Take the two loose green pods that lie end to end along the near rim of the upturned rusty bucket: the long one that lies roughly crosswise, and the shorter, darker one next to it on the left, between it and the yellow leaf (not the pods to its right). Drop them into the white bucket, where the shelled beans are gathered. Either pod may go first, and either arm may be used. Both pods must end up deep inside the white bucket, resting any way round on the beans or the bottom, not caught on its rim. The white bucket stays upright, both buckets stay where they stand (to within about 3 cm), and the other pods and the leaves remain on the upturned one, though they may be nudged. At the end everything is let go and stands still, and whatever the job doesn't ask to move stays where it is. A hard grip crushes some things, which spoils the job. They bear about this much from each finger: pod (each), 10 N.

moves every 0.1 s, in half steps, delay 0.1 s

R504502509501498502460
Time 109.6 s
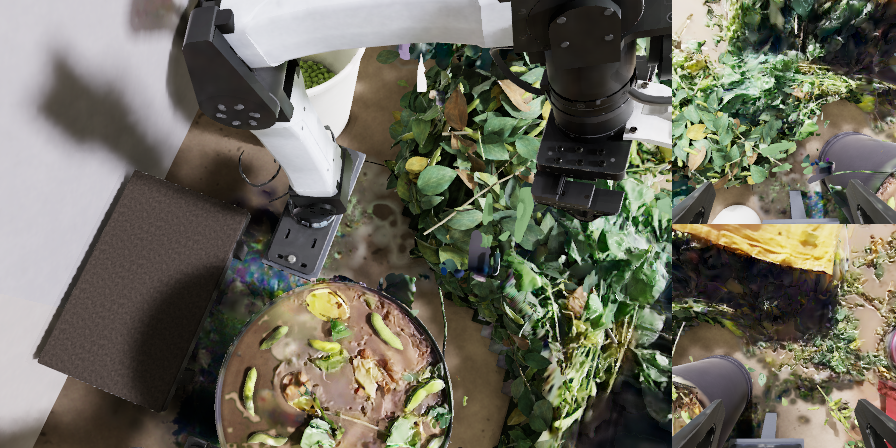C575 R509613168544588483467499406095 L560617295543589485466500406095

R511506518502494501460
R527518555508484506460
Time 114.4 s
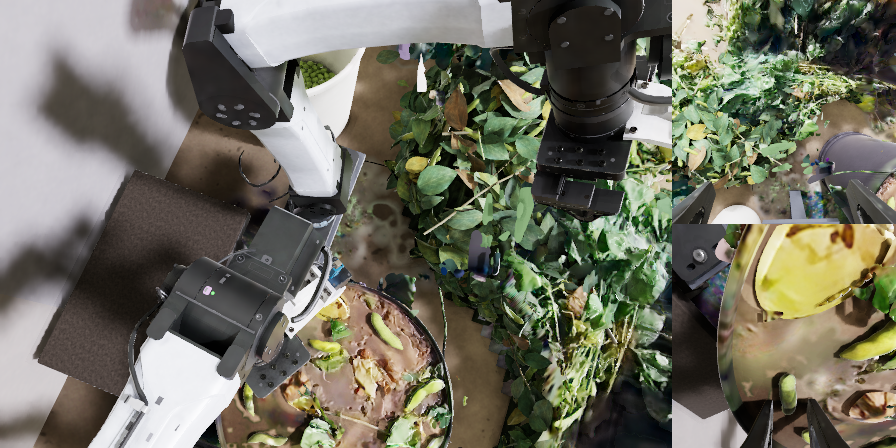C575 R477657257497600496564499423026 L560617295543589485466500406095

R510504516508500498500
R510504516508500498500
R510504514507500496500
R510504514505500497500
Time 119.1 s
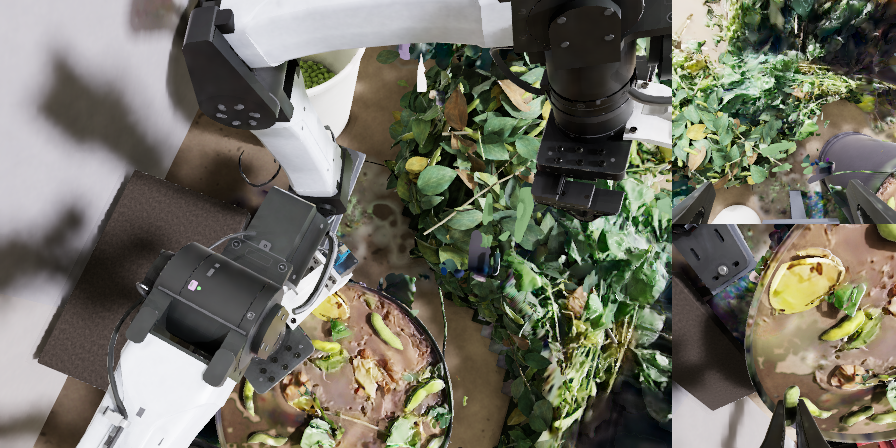C575 R479647259499600498564500423010 L560617295543589485466500406095

R501496502
hold
hold
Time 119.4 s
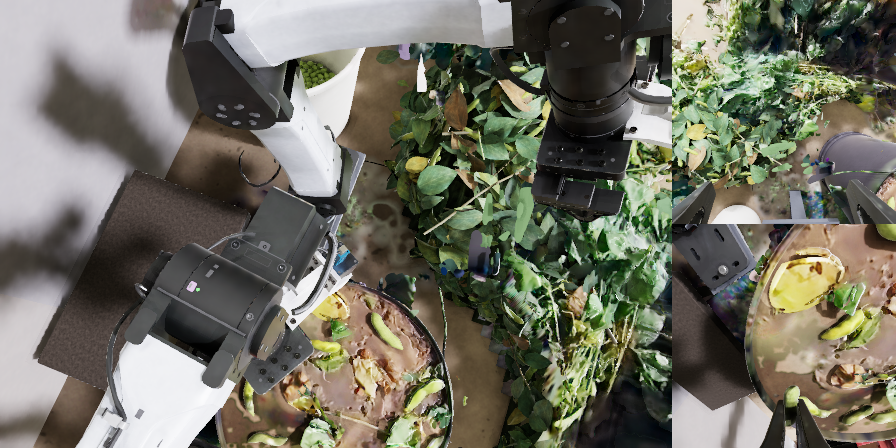C575 R479646259499600499564500423010 L560617295543589485466500406095

hold
hold
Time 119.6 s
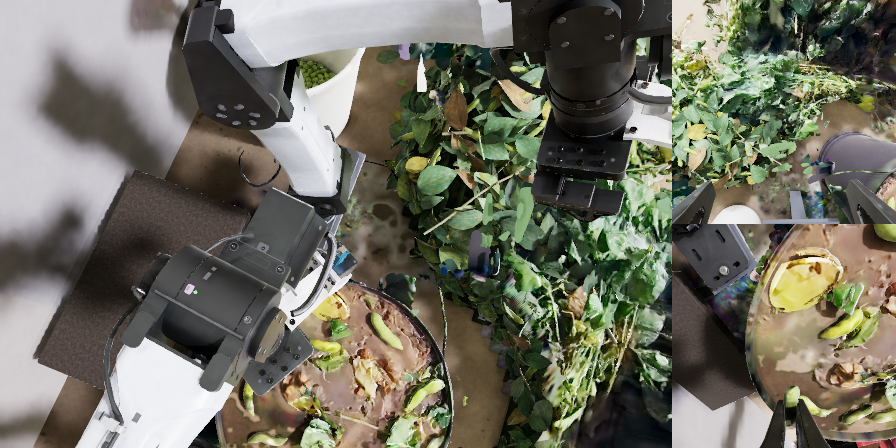C575 R479646259499600499564500423010 L560617295543589485466500406095

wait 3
R493492504
R487484505
R453460518504498499500
R416442528508496498500
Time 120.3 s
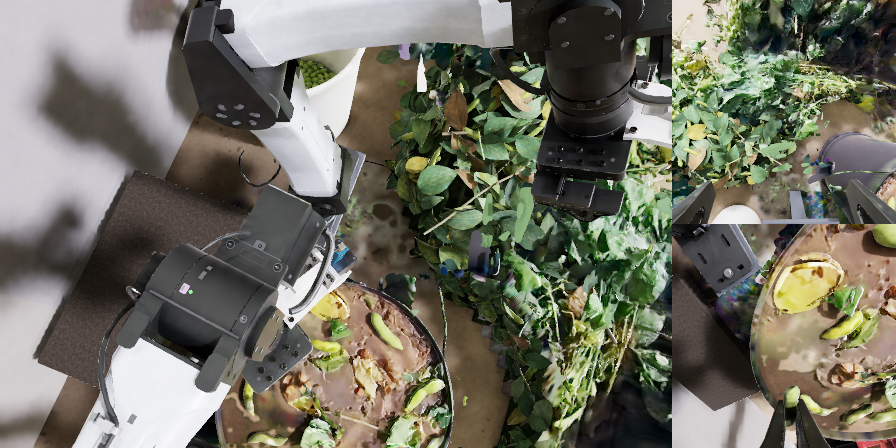C575 R478644260500600501564501423010 L560617295543589485466500406095

R383436551516492498500
R371440567525494500500
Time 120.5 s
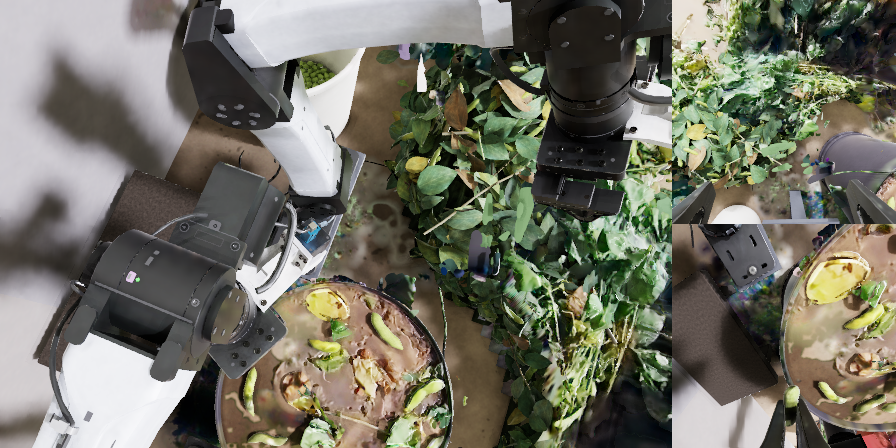C575 R471639264501600505568503427010 L560617295543589485466500406095

R382460595532494502500
R399474621538492504500
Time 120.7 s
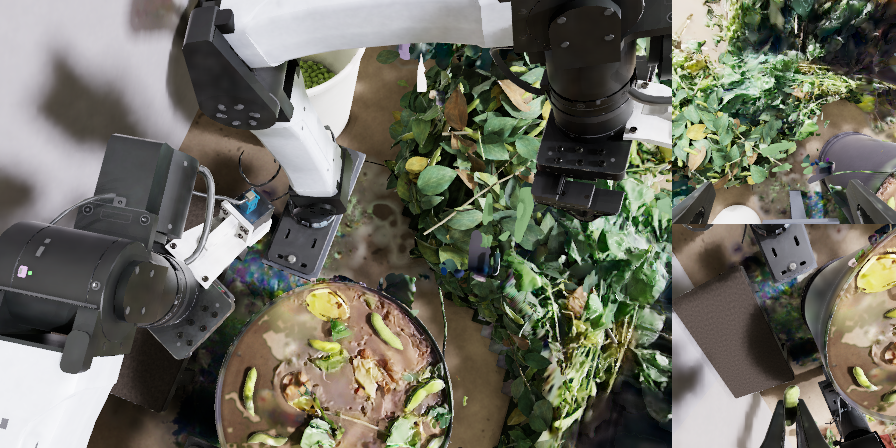C575 R459634270501599513573508432010 L560617295543589485466500406095

R431492656544490501500
R453506684549488500500
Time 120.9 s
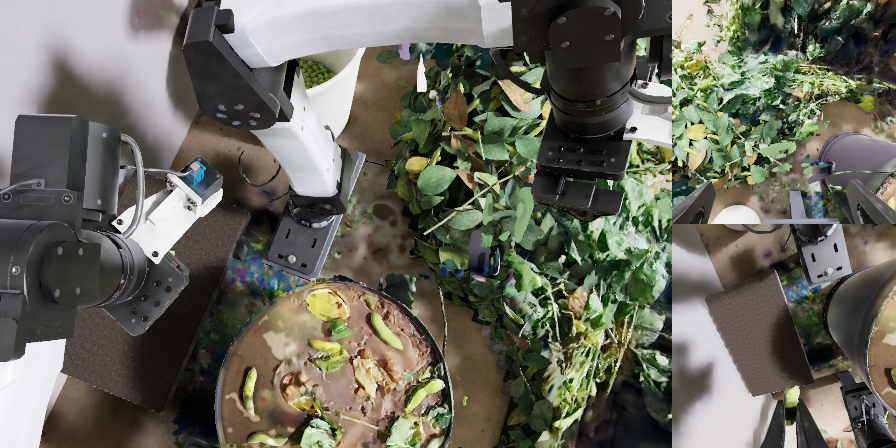C575 R451631277499597522576515437010 L560617295543589485466500406095

R482514699555486490500
R500514707559484482500
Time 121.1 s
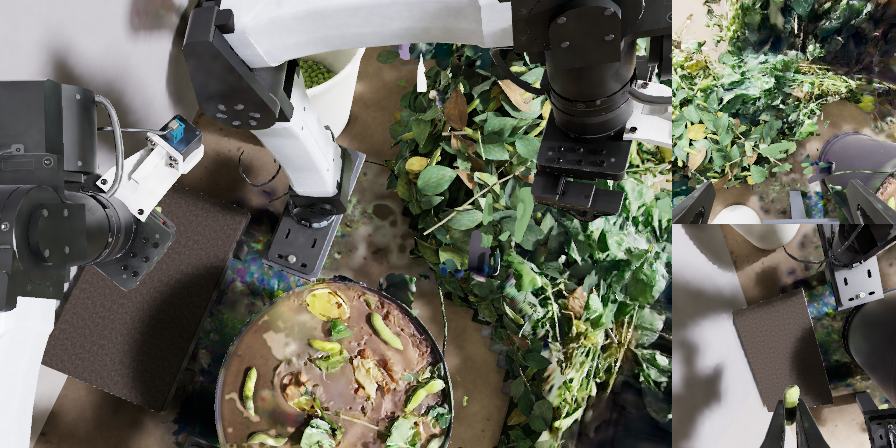C575 R447632290498595532578522441010 L560617295543589485466500406095

R520512712562484469500
R537514714564486459500
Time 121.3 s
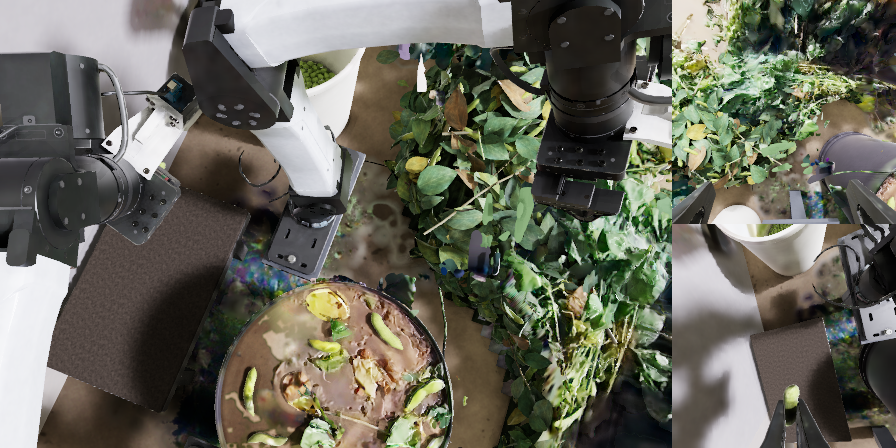C575 R447635303500590543580526446010 L560617295543589485466500406095

R553518711561492449500
R567518708558498444500
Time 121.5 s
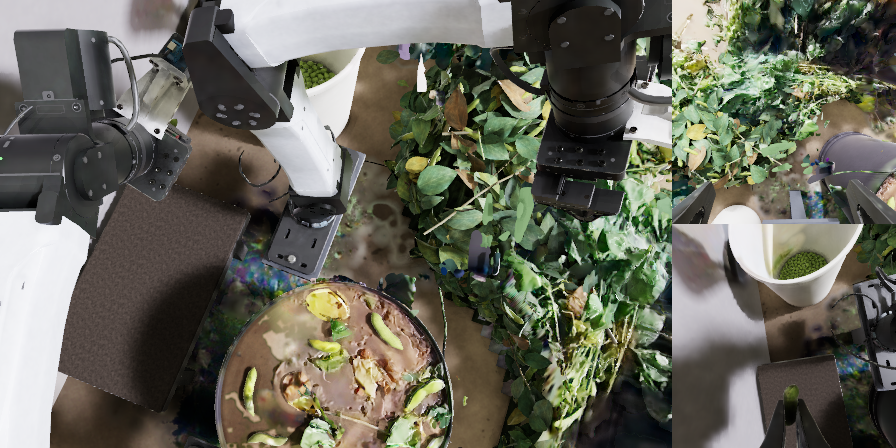C575 R450638317506584555584525453010 L560617295543589485466500406095

R579522701551506441500
R588518694549512442500
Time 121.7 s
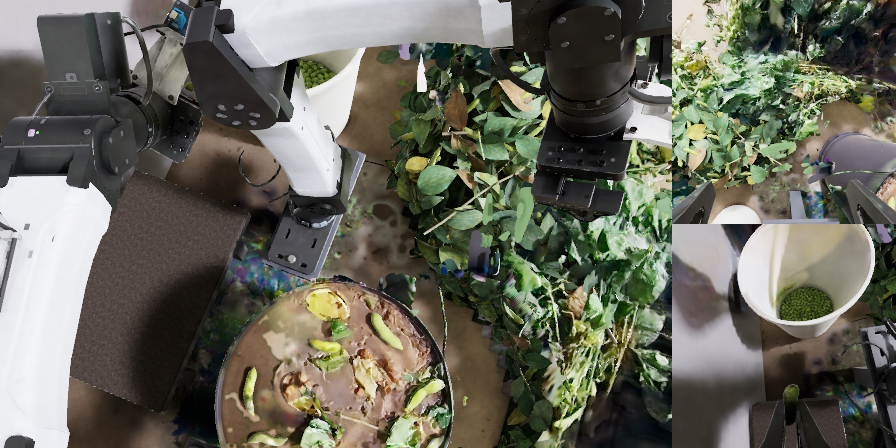C575 R453642331514576563588519457010 L560617295543589485466500406095

R592516679544514447500
R598520661537516453500
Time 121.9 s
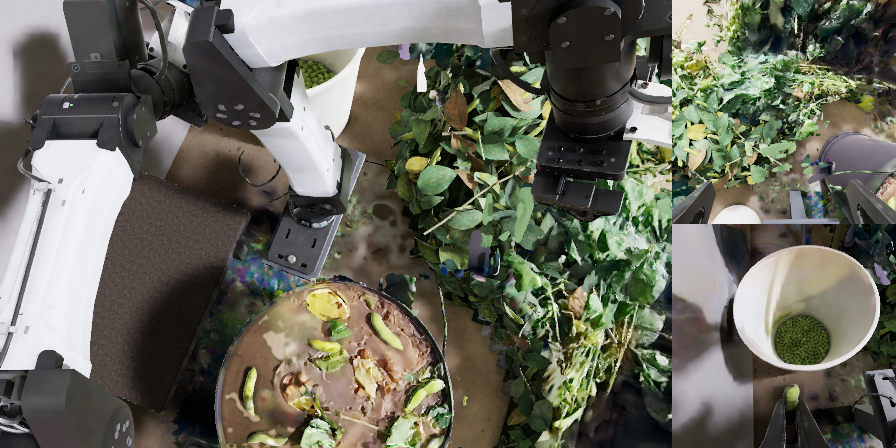C575 R458647345524568569590512457010 L560617295543589485466500406095

R591524633526514464500
R578532610518512473500
